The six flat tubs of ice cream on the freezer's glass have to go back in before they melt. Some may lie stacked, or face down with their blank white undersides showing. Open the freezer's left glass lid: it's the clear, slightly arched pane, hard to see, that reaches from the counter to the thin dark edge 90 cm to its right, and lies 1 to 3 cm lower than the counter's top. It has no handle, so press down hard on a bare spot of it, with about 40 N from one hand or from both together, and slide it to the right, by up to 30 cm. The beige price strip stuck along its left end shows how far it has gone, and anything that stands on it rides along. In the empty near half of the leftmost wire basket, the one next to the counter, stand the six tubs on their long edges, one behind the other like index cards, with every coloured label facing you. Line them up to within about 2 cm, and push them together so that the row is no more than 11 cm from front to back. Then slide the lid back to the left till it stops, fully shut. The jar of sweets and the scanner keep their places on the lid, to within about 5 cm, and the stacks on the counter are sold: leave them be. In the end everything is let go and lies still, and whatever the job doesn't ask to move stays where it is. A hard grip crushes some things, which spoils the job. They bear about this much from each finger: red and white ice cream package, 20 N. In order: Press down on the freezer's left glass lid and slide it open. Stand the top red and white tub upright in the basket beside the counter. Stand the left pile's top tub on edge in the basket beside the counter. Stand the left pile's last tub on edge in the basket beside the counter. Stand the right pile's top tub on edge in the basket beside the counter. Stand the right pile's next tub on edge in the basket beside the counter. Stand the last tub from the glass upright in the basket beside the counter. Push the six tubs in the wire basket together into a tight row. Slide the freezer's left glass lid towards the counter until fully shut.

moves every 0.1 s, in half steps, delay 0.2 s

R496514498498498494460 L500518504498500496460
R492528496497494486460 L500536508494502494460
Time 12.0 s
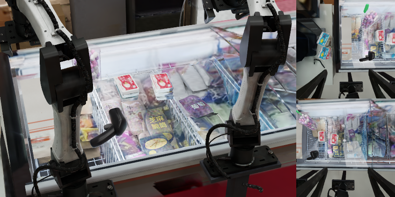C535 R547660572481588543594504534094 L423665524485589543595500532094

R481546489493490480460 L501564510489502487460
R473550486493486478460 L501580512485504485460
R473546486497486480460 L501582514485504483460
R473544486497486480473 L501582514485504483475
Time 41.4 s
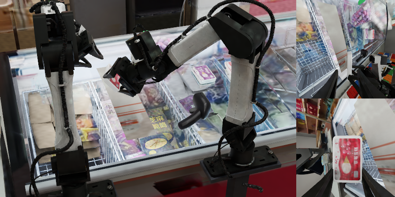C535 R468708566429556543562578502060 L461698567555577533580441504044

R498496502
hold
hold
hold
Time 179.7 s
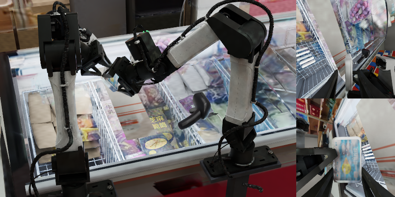C535 R467707566428553544561579503060 L468706568557575533580440498044

hold
L500500496
L500498496
L500494498
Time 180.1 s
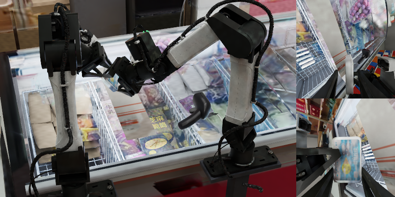C535 R467707566428553544561579503060 L469707568557575533580440497044

L500494498
L500492498
L500492498
L500492500
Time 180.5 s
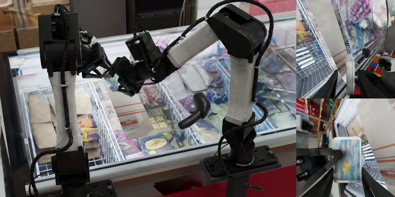C535 R467707566428553544561579503060 L469708567557575533580440498044

L500494500
hold
hold
hold
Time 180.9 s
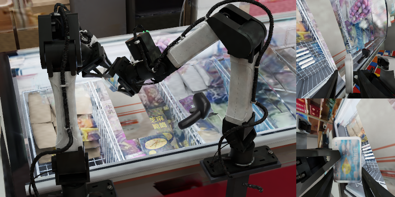C535 R467707566428553544561579503060 L469707567557575533580440497044

L500500500502500500468
L500500500502500500468
L500500500500500500483
hold
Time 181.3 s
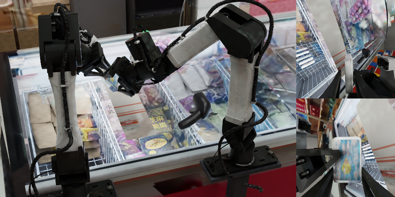C535 R467707566428553544561579503060 L469707567558575533580440497022

hold
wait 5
R500500500500500500520
R500500500500500500520
R500500500500500500512
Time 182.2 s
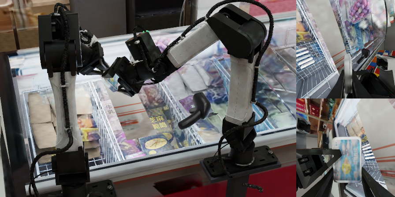C535 R467707566428553544561579504060 L469707567558575533580440497015

R496496502
R496496502
R496496502
R515496487496500498500
R534496472492498494500
R558490457489494489500 L496504492500506502500
R581488446485490487500 L491508485498512506500
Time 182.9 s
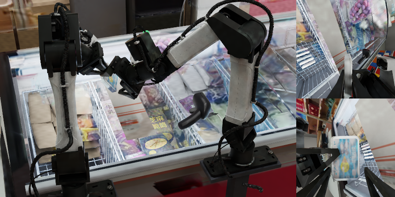C535 R467707566428554544562579503079 L469707567557575534580440497015

R573504452485492485500 L491508487500510506500
R578522458481486479500 L483514487503518512500
R584536461477482475500 L475524485505526516500
R598538469476480471500 L463528484511534523500
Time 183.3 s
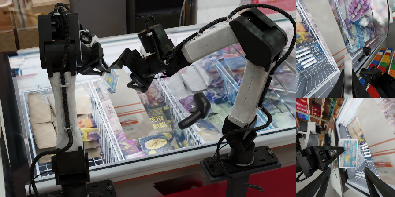C535 R475699562427553542560580504079 L469707565557576531581442492015

R602532472476478471500 L455534487513540527500
R596532471476476471500 L449542485512542529500
R592526473477474473500 L451544483512544529500
R583512477479474475500 L451542483514544529500
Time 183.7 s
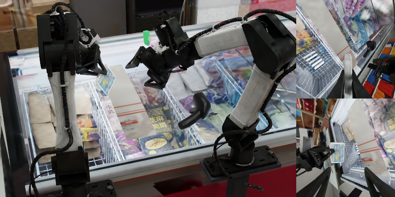C535 R488701564430562536567574501079 L464708564554579528584452474015

R581500478483474479500 L451540483514544529500
R579498478483472479500 L451540485514546529500
R583504477481472479500 L451540485514546529500
R586508475479472477500 L451542485514546529500
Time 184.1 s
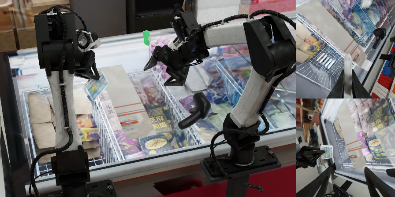C535 R502703566436571528575567501079 L457711563549584525581467451015

R586518473477472475500 L451542483512544531500
R558524465477476481500 L463536486507532522500
R558526463475474481500 L465538484505528520500
R564524467475474481500 L463538484505528520500
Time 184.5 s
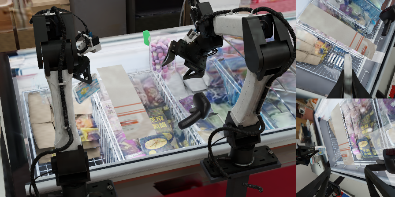C535 R516702570442578524581559505079 L451713563542587525571485432015

R563520475477480483500 L465538484503524518500
R567522476477478483500 L465540484503524518500
R570526474477476481500 L465542486505524518500
R581528480477476479500 L463544486507526520500
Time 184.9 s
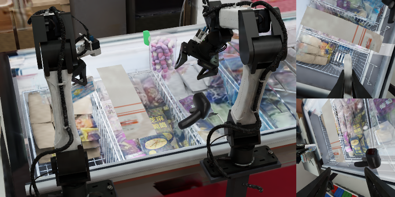C535 R526705571448584517585551509079 L447714563538589525562496421015

R558522473479480483500 L469540488503518516500
R560526473479480481500 L470546490507518516500
R563528475477478481500 L470552490509520517500
R581534484477480477500 L467560486511522519500
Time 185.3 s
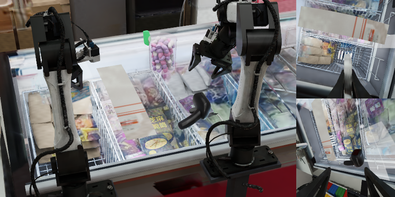C535 R536708574454588512589544514079 L443717562534591524551504414015

R563528479477484481500 L470546490509516515500
R562528473477482483500 L474548491509514513500
R563528475475480483500 L478554491507512510500
R579534480473480480500 L481566483505510510500
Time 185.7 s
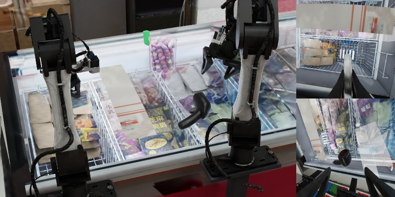C535 R546712577462592509591536518079 L441723560531592524542509410015

R558530473475484485500 L483552485504506508500
R556530471475482487500 L485562483502504508500
R557530475475480487500 L487572479502504506500
R559530481475482489500 L489578475
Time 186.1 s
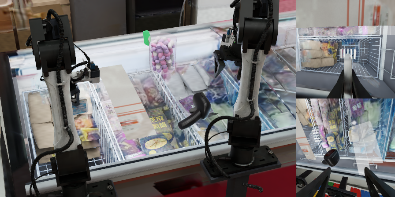C535 R558717580471596505593527524079 L440730559530592525534514407015

R553530477474484491500 L492590469
R544526472474484495500 L494598472496498502500
R528518469476488497500 L493590474494496502500
R514512465476492499500 L494596472492496502500
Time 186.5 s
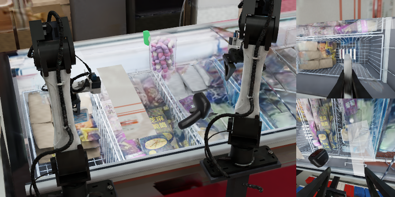C535 R568722583478597502593521530079 L441738556529592526531516406015

R498508458476494501500 L496596470494496502500
R492506458476496503500 L496588472494496502500
R492506458476498505500 L498594464492496500500
R490506457476498505500 L498596466492496500500
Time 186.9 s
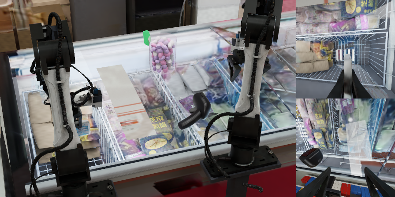C535 R572723584481598501593518533079 L441749553530592524531514406015

R490506457476498505500 L498586468494496500500
R490506457478498505500 L498592464492496500500
R490504461480500505500 L498594466494494500500
R492500469486500503500 L498584470494494500500
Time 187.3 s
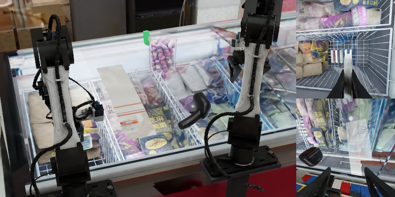C535 R572723584481598499592519533079 L442759550530593522531512406015

R493498478490500501500 L500590464494494500500
R497498486494500502500 L498594468496494500500
R498498494 L498584470496494500500
L500590464492494500500
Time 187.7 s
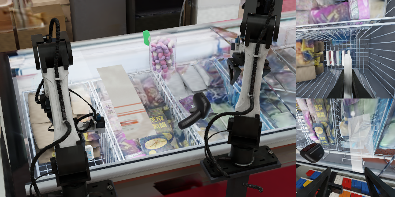C535 R571724579479597491592523532079 L443771548530593521531511405015

L500592464494494500500
L500588466494494500500
L500590464492494500500
L500580468492494500500
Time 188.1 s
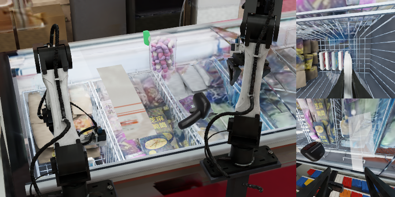C535 R571724578479597490592523532079 L443783545531593520531510405015

L497568476494494500500
L497560476492494500500
L497554474492494500500
L497544474492494500500
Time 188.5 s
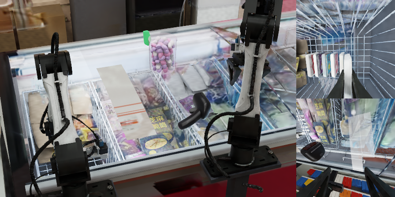C535 R571724578479597490592523532079 L444794542531593517531507405015

L498542470490494499500
L500540470490494499500
L498542472490494499500
L500536470490494499500
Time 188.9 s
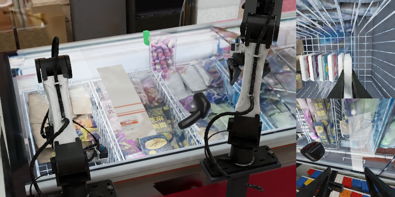C535 R571724578479597490592523532079 L444798543532593517531507405015

L500534468490494499500
L500534468490494499500
L500538470490494499500
L500540468490494499500
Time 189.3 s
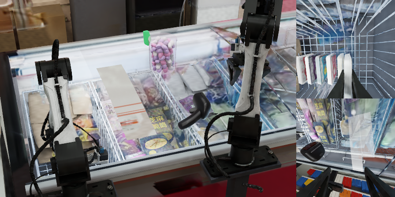C535 R571724578479597490592523532079 L444801543532593517531506405015

L500534468490494499500
L500526468490494499500
L500522468492494500500
L500520468492494500500
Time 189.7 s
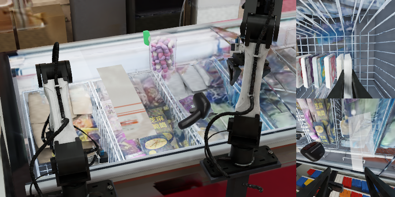C535 R571724578479597490592523532079 L444803543532593516531506405015

L500520466490494499500
L500522464490494499500
L500518466490494499500
L500512472492496500500
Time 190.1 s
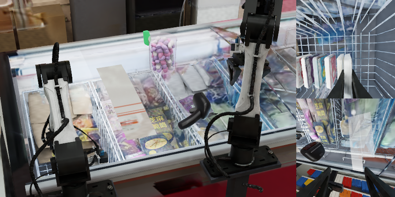C535 R571724578479597490592523532079 L444804543532593516531506405015

L499506484494496500500
L500502494
L500500496
hold
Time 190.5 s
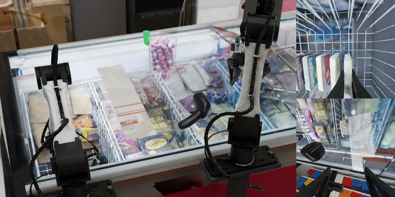C535 R571724578479597490592523532079 L444806539532594514532503405015

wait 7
L500500506
L495500512
L493500522
L490500534
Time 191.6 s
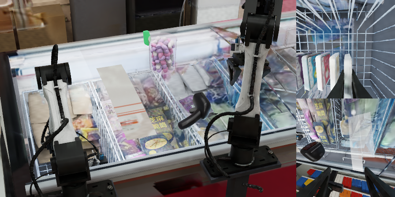C535 R571724578479597490592523532079 L444806539531594514533503406015

L490500538
L490500534502502500500
L492500528
L492502528
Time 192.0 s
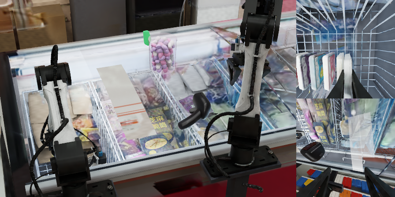C535 R571724579479597490592523532079 L442806544531594515533504406015

L490502532
L490500536502502500500
L490498536
L490498534
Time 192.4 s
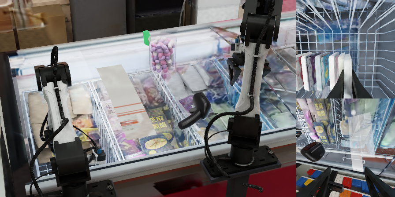C535 R571724579479597490592523532079 L441806548531594515533504406015

L490500534502502500500
L488498537
L488498537
L488498539504502502500
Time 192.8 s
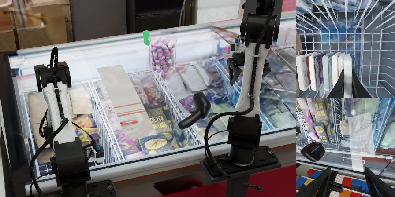C535 R571724579479597490592523532079 L440806552531594515533504406015

L490498538
L490498538
L490498536506502502500
L492498530506502502500
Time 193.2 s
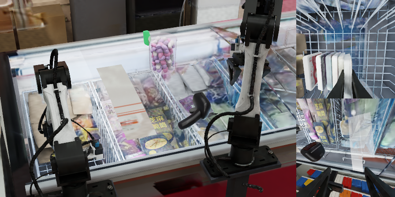C535 R571724579479597490592523532079 L438806556531594515533504406015

L492498528506502502500
L492498530506502502500
L490498536506502502500
L490496538508502502500
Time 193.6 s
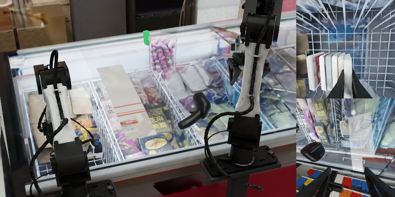C535 R571724579479597490592523532079 L438806558531594515533504406015

L490496534508502502500
L492496528508502502500
L495496524506502502500
L495496524506502502500
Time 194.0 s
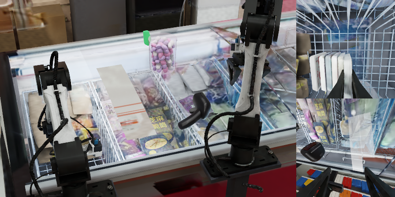C535 R571724579479597490592523532079 L437806560531594516533505406015

L495496524506502502500
L495496524506502502500
L495498520506502502500
L497498514
L498498508
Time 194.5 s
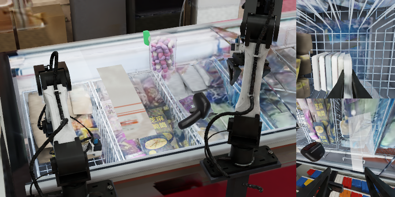C535 R571724579479597490592523532079 L437806561530594516533505406015

L500500506
L500500506
L500500504
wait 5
L502500498500500498500
L502500492496500498500
L505500488494500498500
L507500484494500498500
L507506478492500496500
L510512472490500495500
L512518467488500495500
L512522463486500495500
L512522467488500495500
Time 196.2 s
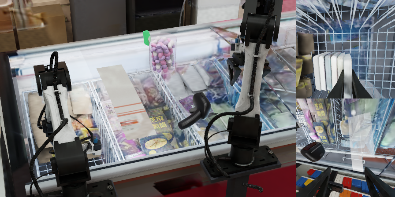C535 R571724579479597490592523532079 L437806562530594517533506406015

L509518474490500495500
L507516480490500495500
L507514484492500496500
L505508488494498498500
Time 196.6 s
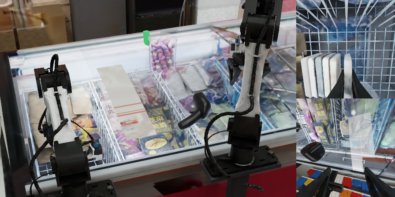C535 R571724579479597490592523532079 L437809559531594514533504406015

L505504488494498498500
L505502488494498498500
L502500494
L502500500496498498500
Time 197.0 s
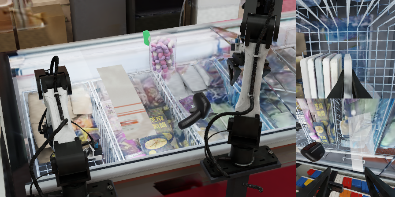C535 R571724579479597490592523532079 L437811560531594515532504405015

hold
L505502490494498498500
L507502484492498496500
L507502484492498496500
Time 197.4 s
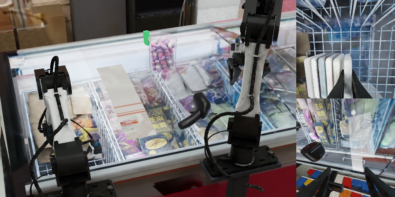C535 R571724579479597490592523532079 L437810562530594516532506406015

L507504484492498496500
L507504484492498496500
L507502484492498498500
L507500484494498498500
L505500488
L505500490
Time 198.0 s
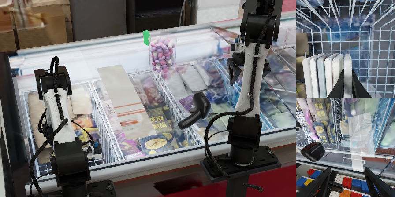C535 R571724579479597490592523532079 L437811561531594515532505405015

L504500492
L502500492
L502500494
L502500494
hold
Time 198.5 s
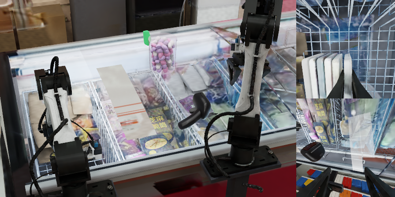C535 R571724579479597490592523532079 L437811561531594514532504405015

hold
hold
hold
L500498502
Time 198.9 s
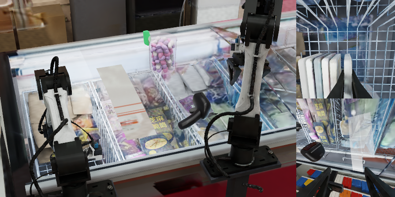C535 R571724579479597490592523532079 L437811559531594513533502406015

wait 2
L500496504
L500496504
L500496504
L500496506
L500496506
L498496506
L498496508
L497496510
L497496512
L495498514
L495496514
L497498514
L497498510
L498498508
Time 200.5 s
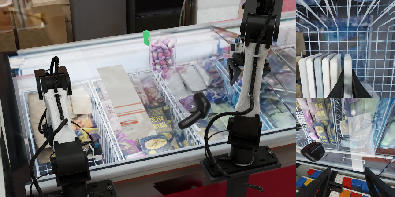C535 R571724579479597490592523532079 L437811560531594514533503406015

L498500506
L500500508
L500500506
hold
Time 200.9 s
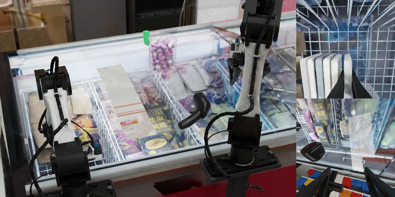C535 R571724579479597490592523532079 L437811560531594514533503406015

hold
hold
hold
hold
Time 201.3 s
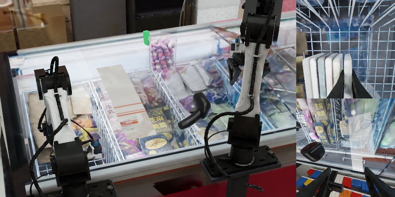C535 R571724579479597490592523532079 L437810561531594514533503406015

L500502500500500498506
L500502500500500498506
L500502500500500500505
L500504496
L500504496
